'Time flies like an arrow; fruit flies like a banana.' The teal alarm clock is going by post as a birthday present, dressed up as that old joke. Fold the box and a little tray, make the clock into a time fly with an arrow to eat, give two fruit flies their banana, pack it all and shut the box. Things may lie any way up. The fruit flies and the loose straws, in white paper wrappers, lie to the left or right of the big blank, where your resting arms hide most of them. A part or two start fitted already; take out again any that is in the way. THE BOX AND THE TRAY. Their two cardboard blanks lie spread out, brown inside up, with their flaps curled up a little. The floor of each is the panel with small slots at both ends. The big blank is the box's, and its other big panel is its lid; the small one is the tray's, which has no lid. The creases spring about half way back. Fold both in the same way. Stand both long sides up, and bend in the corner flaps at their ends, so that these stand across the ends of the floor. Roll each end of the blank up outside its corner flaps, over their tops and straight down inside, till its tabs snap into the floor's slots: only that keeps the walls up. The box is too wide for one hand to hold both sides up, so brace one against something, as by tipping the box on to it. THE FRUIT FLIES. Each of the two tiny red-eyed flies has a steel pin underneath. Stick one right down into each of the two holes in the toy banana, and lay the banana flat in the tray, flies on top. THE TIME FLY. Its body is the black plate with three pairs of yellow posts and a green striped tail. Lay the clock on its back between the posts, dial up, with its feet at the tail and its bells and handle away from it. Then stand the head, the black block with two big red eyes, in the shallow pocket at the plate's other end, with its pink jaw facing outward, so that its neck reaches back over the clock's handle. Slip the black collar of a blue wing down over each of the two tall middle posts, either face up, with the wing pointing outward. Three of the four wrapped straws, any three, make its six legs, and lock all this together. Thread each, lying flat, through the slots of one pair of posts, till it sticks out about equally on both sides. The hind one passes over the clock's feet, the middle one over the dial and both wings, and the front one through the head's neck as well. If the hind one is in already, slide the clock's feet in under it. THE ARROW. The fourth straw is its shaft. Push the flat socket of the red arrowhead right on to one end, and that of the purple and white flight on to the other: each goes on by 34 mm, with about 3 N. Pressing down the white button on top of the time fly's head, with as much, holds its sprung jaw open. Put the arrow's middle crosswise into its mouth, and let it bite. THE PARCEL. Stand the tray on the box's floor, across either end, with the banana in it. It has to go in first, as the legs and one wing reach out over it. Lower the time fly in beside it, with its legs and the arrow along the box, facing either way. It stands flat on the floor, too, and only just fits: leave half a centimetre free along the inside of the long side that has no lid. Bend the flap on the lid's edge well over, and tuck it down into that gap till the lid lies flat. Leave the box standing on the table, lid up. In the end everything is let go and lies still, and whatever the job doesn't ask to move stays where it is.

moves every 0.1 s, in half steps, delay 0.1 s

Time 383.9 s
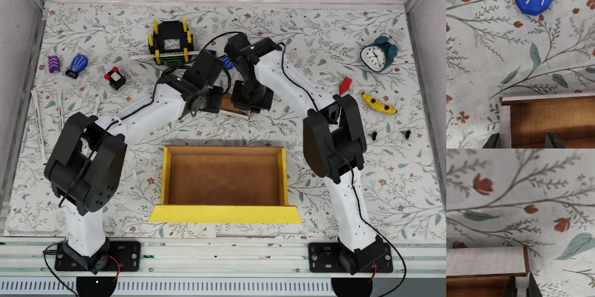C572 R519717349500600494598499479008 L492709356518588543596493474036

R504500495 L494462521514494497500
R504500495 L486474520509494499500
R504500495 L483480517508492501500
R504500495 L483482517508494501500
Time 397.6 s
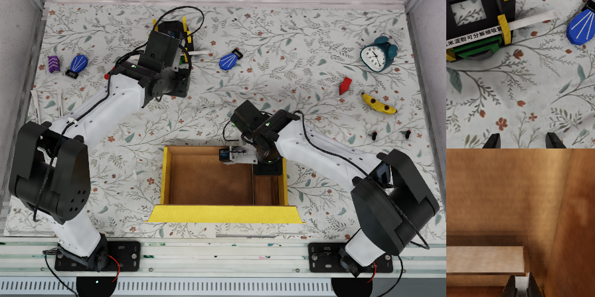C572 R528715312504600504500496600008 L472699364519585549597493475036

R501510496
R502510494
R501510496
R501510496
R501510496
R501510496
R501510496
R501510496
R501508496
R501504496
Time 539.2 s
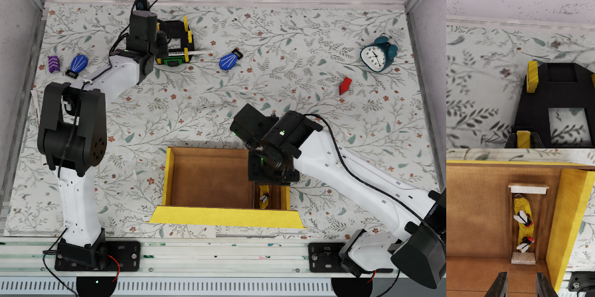C572 R526691295500600495600500497028 L450707402495565576600500507009

L501502498500500500495
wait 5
L501460487497504501492
L500420478497508501492
L499412451497522501492
L498404426497532501492
L498414431500530500492
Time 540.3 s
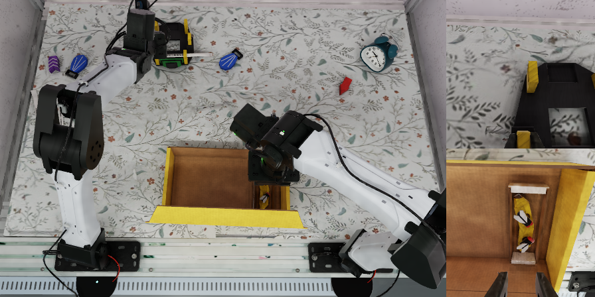C572 R526691295500600495600500497028 L450704399498567574600502501009

L500430427503534499492
L506450421503540499492
L507464426501536498492
L510454429505538498492
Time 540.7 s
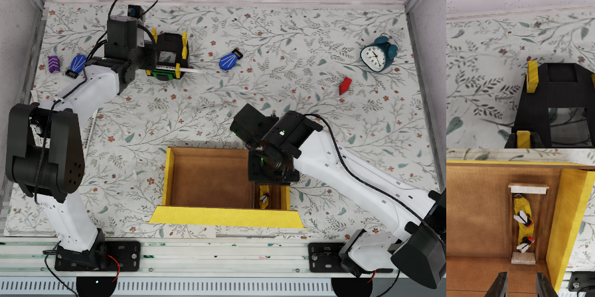C572 R526691295500600495600500497028 L448698388507569572599502488009

L514444428510540495492
L514446430510536495492
L517446427513538494492
L518448425515540493492
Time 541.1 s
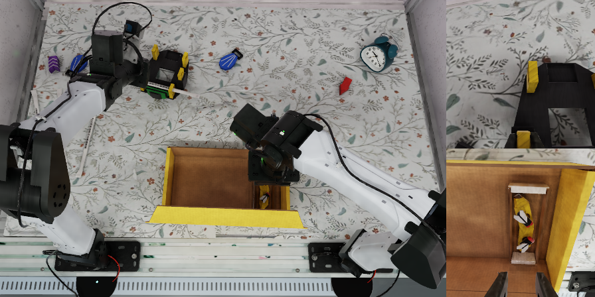C572 R526691295500600495600500497028 L448698376519571568596501472009

L518458425513538494492
L515484437513534494492
L518502453515530495492
L517518461513524494492
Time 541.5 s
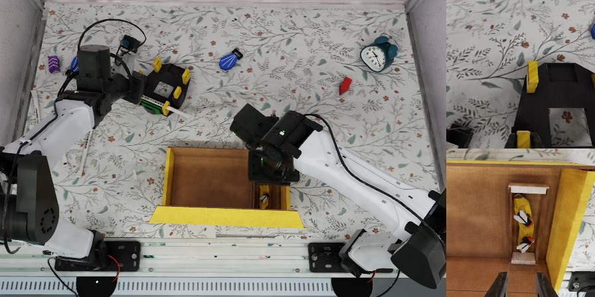C572 R526691295500600495600500497028 L448697364532569566590501456009

L515516478511518493492
L514502497514512492492
L512498507515508493492
L509506504510506495492
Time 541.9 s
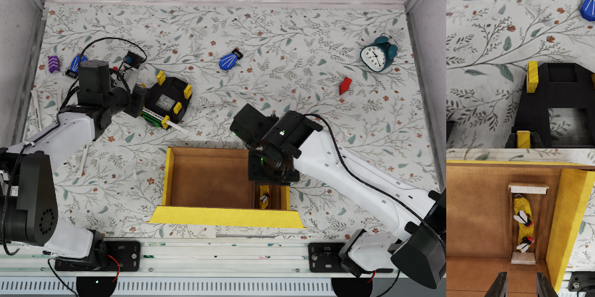C572 R526691295500600495600500497028 L449702360537567564587501450009

L509512499506504496492
L509508499504504495492
L508502501504504495492
L507502498504504495492
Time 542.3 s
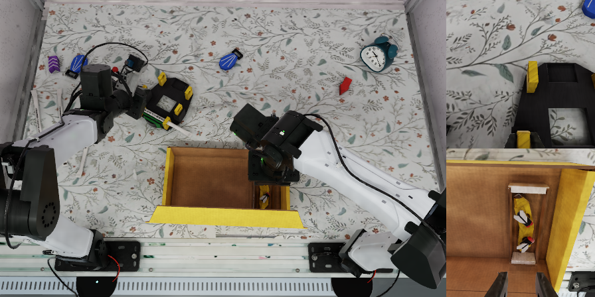C572 R526691295500600495600500497028 L449706361537566565586502449009

L508506497504504495492
L508510495502504494492
L507508494
L505506493
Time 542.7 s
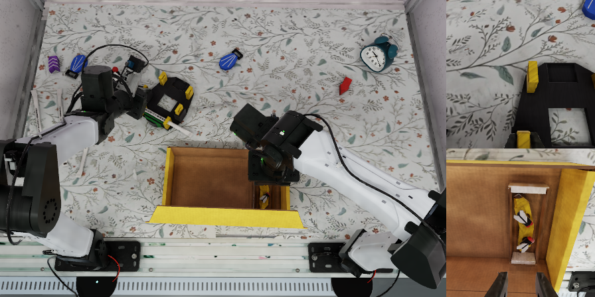C572 R526691295500600495600500497028 L449706361538564566586502449009

L504506491
L504506491499502497514
L504506491
L504506491
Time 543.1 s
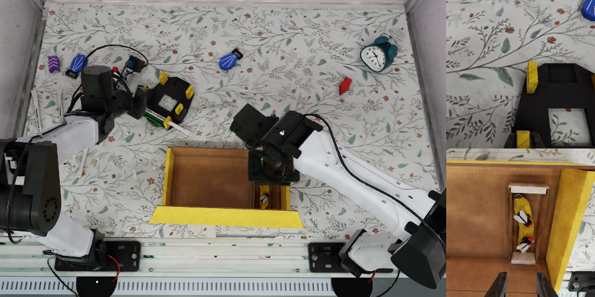C572 R526691295500600495600500497028 L449706362539564567586502449016

L504506489496502499491
L503508486496502499492
L504508489496502499494
L504508489
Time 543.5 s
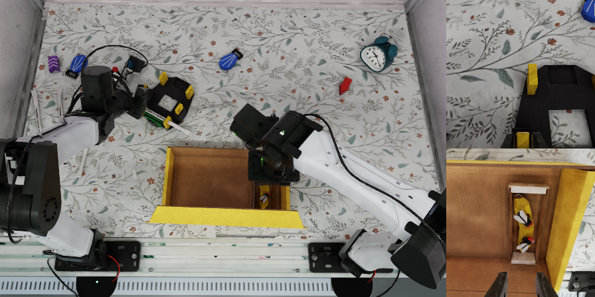C572 R526691295500600495600500497028 L449706362539563567586502449013

L504504491
L504504491
L504506491
L504504491
L504506491496502499512
L504504491496502499512
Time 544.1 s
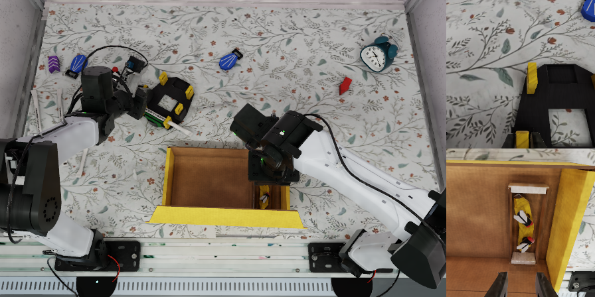C572 R526691295500600495600500497028 L449707362539563567586502449015

L504504491496502499507
L504506491
L504506491
L504504491
L504504491
L504506491
L504504491
L504506491
L504506491
L504506491
L504504491
L504506491
L504504491
L504504491
L504506491
L504504491
L504504491
L493484474
L484464458
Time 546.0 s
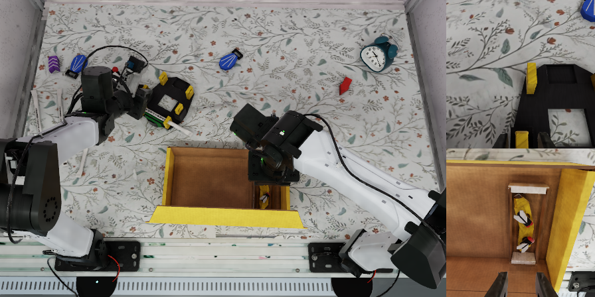C572 R526691295500600495600500497028 L449707361539563567586502448024

L487434456491496496500
L498408465489492496500
L515426478478484491500
L521452484466474487500
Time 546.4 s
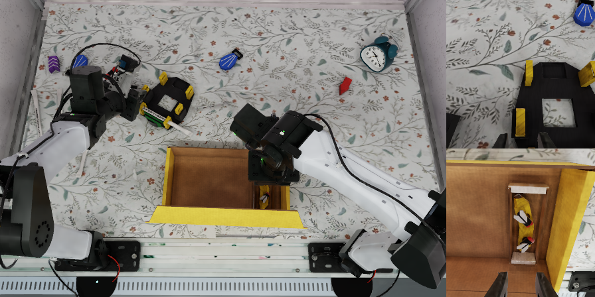C572 R526691295500600495600500497028 L447700357538564567586501449024

L526482482456468486500
L523498479453462484500
L520502480452458486505
L519508479451456488505
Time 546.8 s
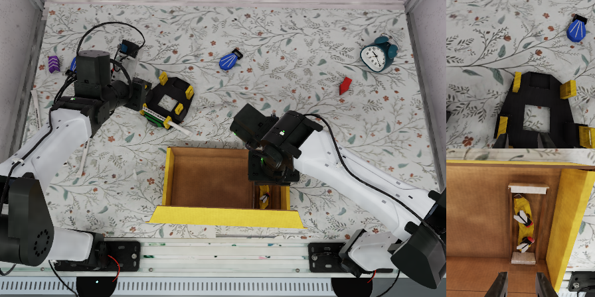C572 R526691295500600495600500497028 L452692357536569562591489459024

L519508477453454489500
L517506477454452491500
L516504476455452494500
L516502476456450496500
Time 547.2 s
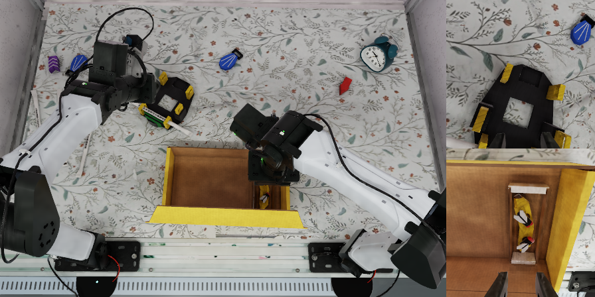C572 R526691295500600495600500497028 L457692357530579553595476482028

L515502471458448497505
L515502467460448500505
L513502464463446503500
L511502466464444505500
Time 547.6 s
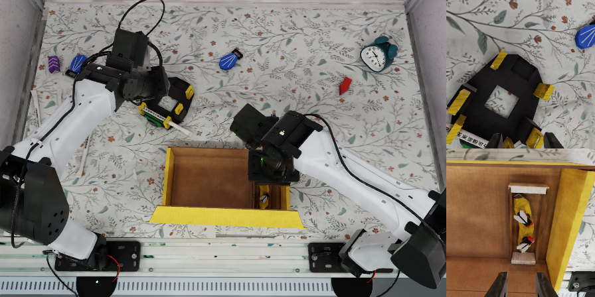C572 R526691295500600495600500497028 L462691356525586545596471503033

L510500463465444508500
L508498462466442511500
L505498459468442516505
L504498455472440517505
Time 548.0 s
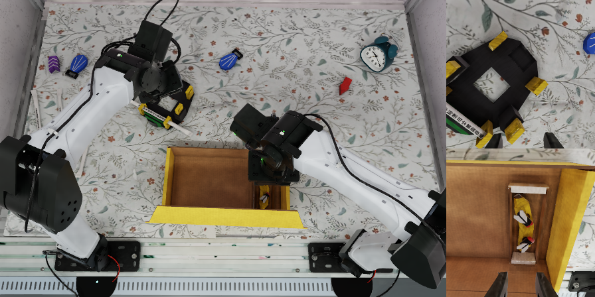C572 R526691295500600495600500497028 L468690353514592536591474531034

L501498451475440521505
L498498450476440523500
L495494451482438525500
L492494448485438529500
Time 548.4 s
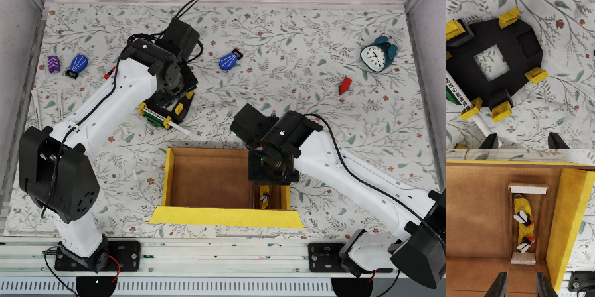C572 R526691295500600495600500497028 L474690350502596529582482554040

L489494444488438532500
L486494446490440533500
L478494455491454529500
L472502462493464525505
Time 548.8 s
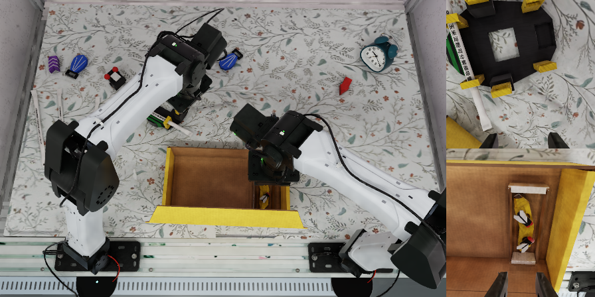C572 R526691295500600495600500497028 L479690346488596524567490573040

L469506469493472523505
L473508475496478522500
L476510478497482520500
L481508478497484518500
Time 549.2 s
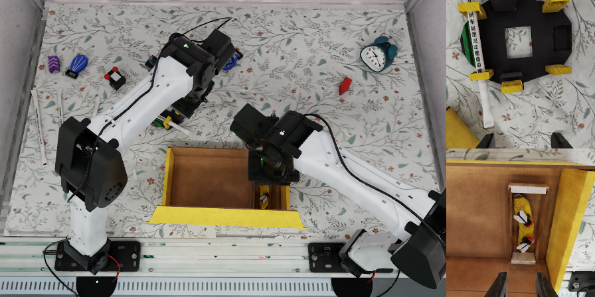C572 R526691295500600495600500497028 L478692344481596521558494581044

L483508477497486518500
L483510477495486519500
L480506480495490518500
L477500481495492518500
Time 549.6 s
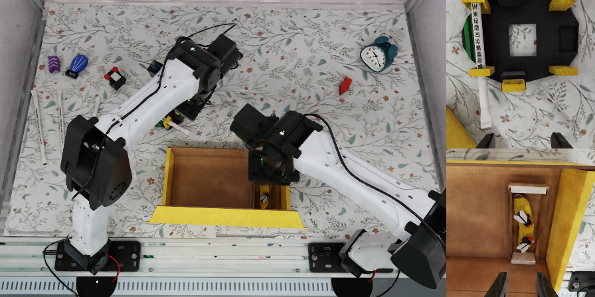C572 R526691295500600495600500497028 L479695343478596520554495584044

L477490483496494516500
L477490483496496516500
L477490481496498516500
L477490481496498516500
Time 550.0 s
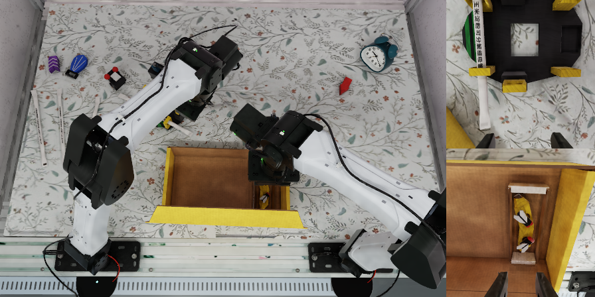C572 R526691295500600495600500497028 L479695343478595519553495585044

L477490481496498516500
L477492481494498515500
L477492481494498515500
L477492481494498515500
L477492481494498515500
L477490481494498515500
L479492483495498513500
L484494485496498511500
L486496486496498509500
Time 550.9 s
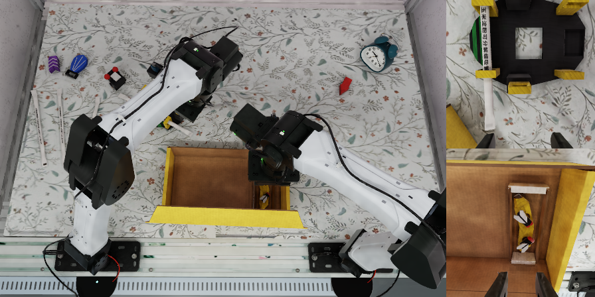C572 R526691295500600495600500497028 L478695342475595519552497585044

L487496489497498507500
L487496489497500507500
L487498489497500507500
L487498489497500507500
L487498489495500507500
L490498488495500507500
L490498488495500507500
L490498488495500507500
L490498488495500507500
L488498487495500507500
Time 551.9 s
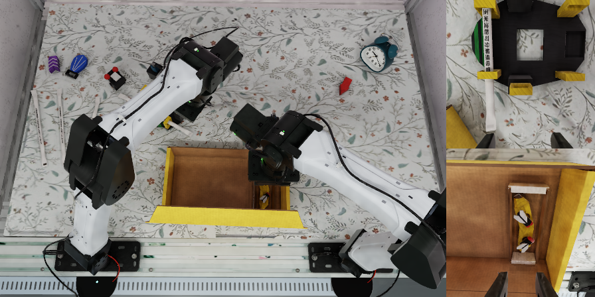C572 R526691295500600495600500497028 L478695342474595519552497585044

L491498490498500506500
L492498493
L493498495
L493498495
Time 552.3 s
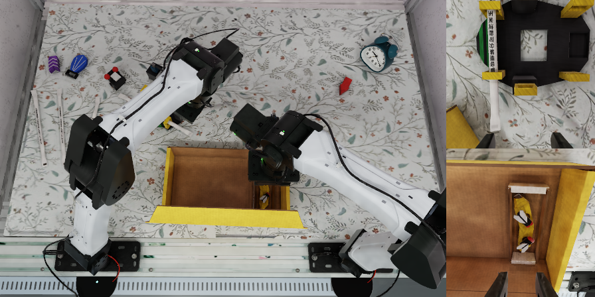C572 R526691295500600495600500497028 L477695341472594518552499585044

L493498495
L493498495
L493498495
L493498495
L493498495
L495498496
L495498496
L497500497
L497500497
L497500497
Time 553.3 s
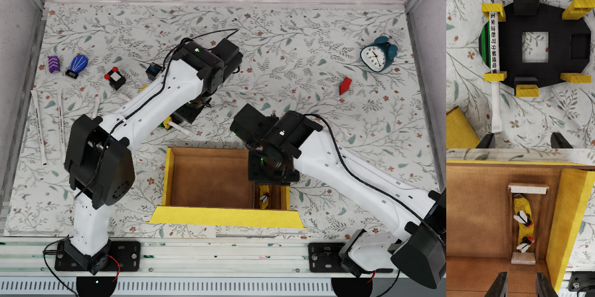C572 R526691295500600495600500497028 L477694341471594518552500585044

hold
L495514502
L493524508
L491532514
L496524516
L495524518
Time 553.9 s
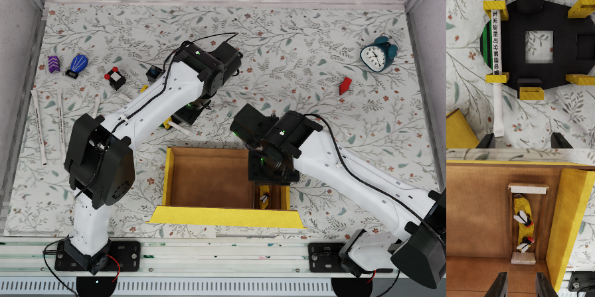C572 R526691295500600495600500497028 L476697341471594517552501585044

L495524519
L494528517
L494530517
L494530517
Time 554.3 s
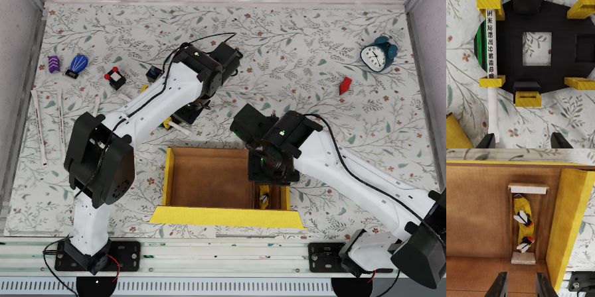C572 R526691295500600495600500497028 L476699342471594518551500586044

L494530517
L494524515
L495518513
L496514511
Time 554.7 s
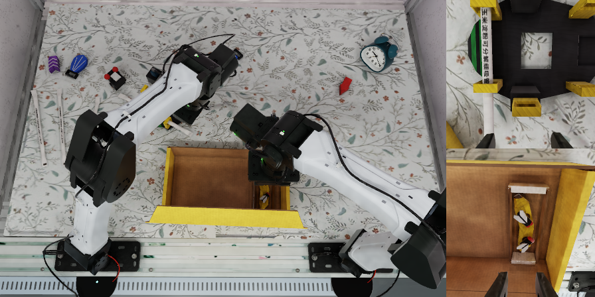C572 R526691295500600495600500497028 L475701343471594518551500586044

L496512509
L495512509
L495512507
L495512507
L495512507
L495512507
L495512507
L495512507
L495512507
L495510507
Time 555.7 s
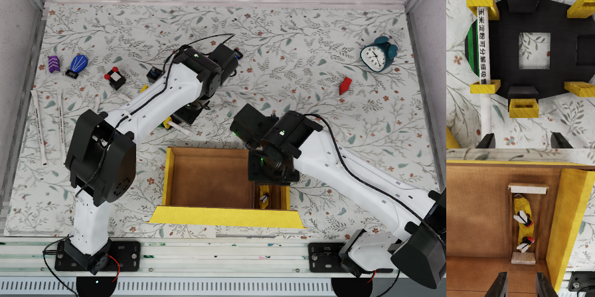C572 R526691295500600495600500497028 L476702343472594518552499586044

L496508505
L499504504
hold
hold
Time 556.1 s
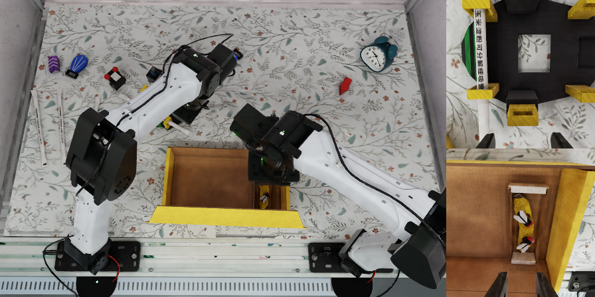C572 R526691295500600495600500497028 L475703344471594518552500585044

hold
L495516502
L492528505
L492528505
L494524511
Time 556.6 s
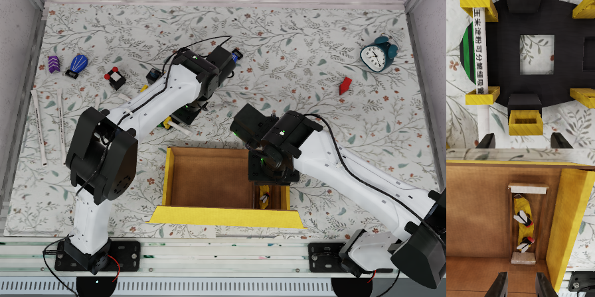C572 R526691295500600495600500497028 L474706344471594517552501585044

L496520511
L496518509
L497518507
L499514508
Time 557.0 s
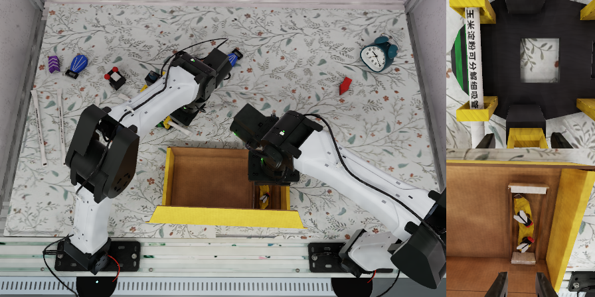C572 R526691295500600495600500497028 L473709345471594517552501585044

L500514506
L498516506
L496514505
L498510506
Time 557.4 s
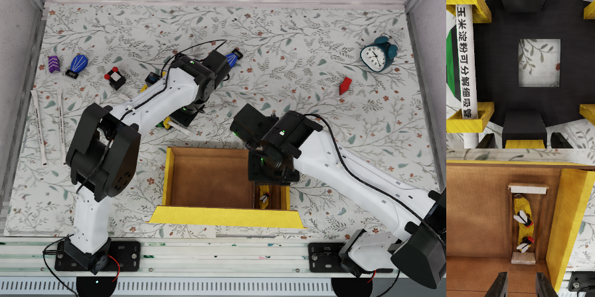C572 R526691295500600495600500497028 L472712345471594517552500585044

L499504504
hold
hold
hold
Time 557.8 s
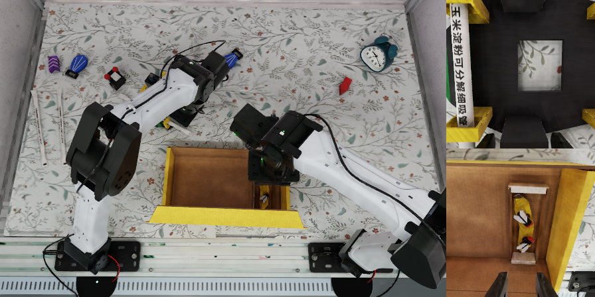C572 R526691295500600495600500497028 L472713346471594518552500585044

hold
L502498501500500500492
L500498500500498500492
L500498500500498500484
L500498500500500500484
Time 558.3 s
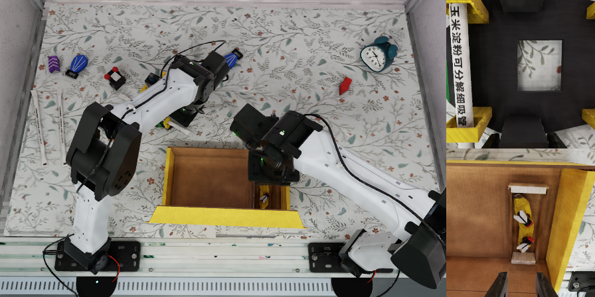C572 R526691295500600495600500497028 L472713346471594518552500585034

L500498500500500500484
L500498500500498500484
L500498500500498500492
L500498500500500500492
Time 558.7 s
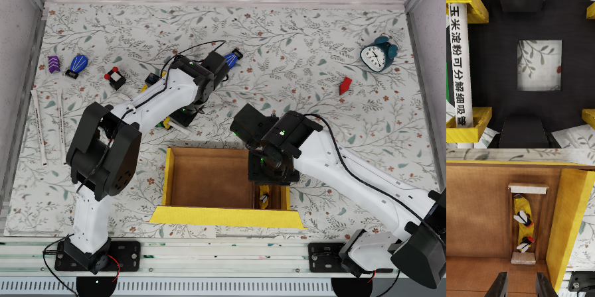C572 R526691295500600495600500497028 L472713346471594518552500585030

L500498500500500500492
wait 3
L500450500
L499404497
L504386501494516498490
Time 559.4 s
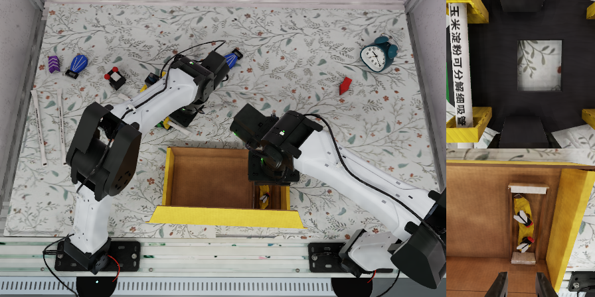C572 R526691295500600495600500497028 L472713346471594517552500585030

L507384503491530496490
L506414496484542496490
L506440489481548495490
L511460489481552493490
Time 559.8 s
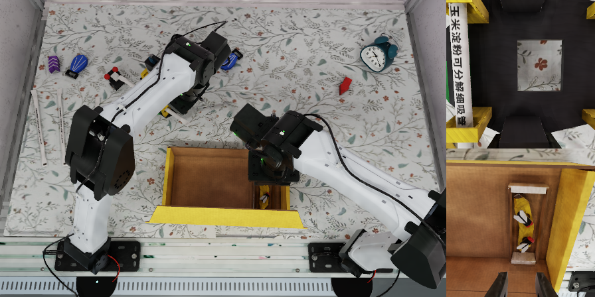C572 R526691295500600495600500497028 L473700348473595518561503579030

L515468493482554491490
L521468501485556488490
L525466507488556487490
L525470507488556487490
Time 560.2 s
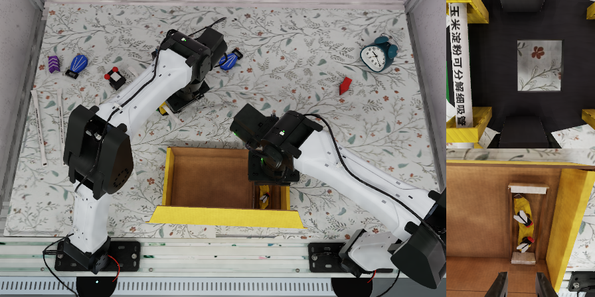C572 R526691295500600495600500497028 L473699347477597513578511561030

L525474507488556487490
L525480507488558487490
L525486507490558488490
L525490507490558488490
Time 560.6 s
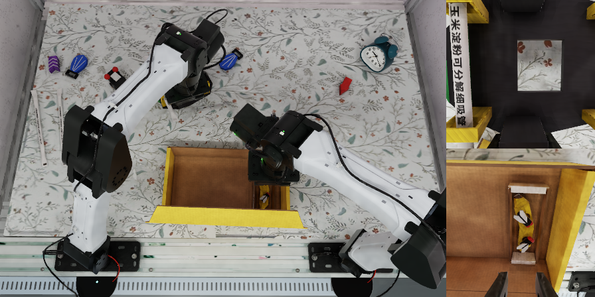C572 R526691295500600495600500497028 L475696348485598511593510535030

L527490508490558486490
L530488511493558485490
L530486511494558483490
L530484511496558483490
